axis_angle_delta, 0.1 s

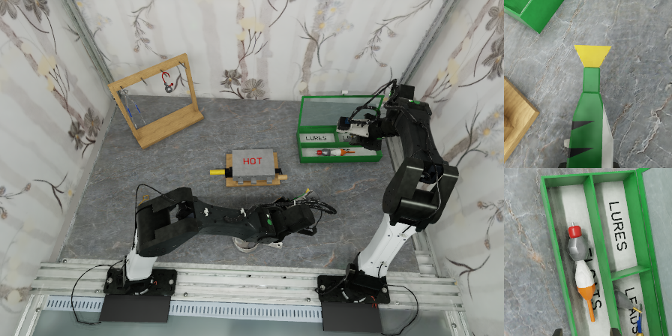R 433 -328 163, 35 37 -86, 94 -13 32, 28. L 229 -127 70, 69 -33 -65, -67 -62 -40, 25. Camera -149 -6 903, 53 0 -85, 3 -100 1

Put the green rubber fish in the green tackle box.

right position: -2.6 2.0 1.6; rotation: 0.15 0.73 -0.66 5.2; gripper: 2.8
left position: 0.6 0.3 3.4; rotation: 0.01 -0.81 -0.58 11.0; gripper: 0.0
